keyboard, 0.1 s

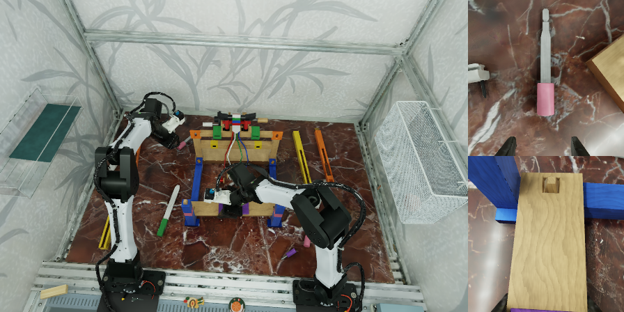R -46 935 415, -61 79 -2, -2 1 100, 54. L -246 898 697, 27 90 35, 79 0 -61, 43. Camera 967, 0 82 57, 100 0 0

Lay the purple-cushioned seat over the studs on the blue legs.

R> d3 f1 w1 x11 L> x1
